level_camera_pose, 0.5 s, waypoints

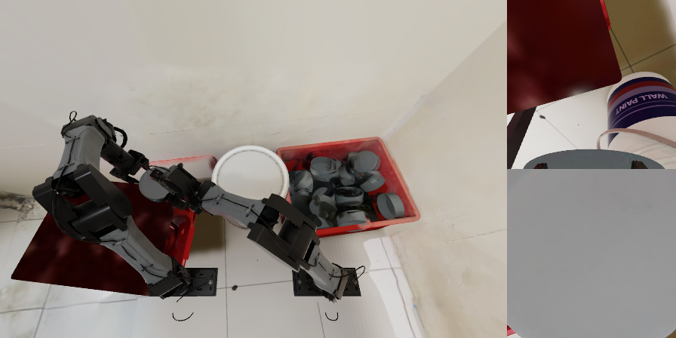R -283 655 234, -66 70 29, 42 2 91, 51. L -402 640 287, 15 98 -8, 42 1 91, 51. Camera 728, 0 90 44, 100 0 0
R429664309434570529542502591051 L399660322515598492542501591051

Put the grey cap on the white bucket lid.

R478663319433568530542501591050 L453661330522597489541501591050
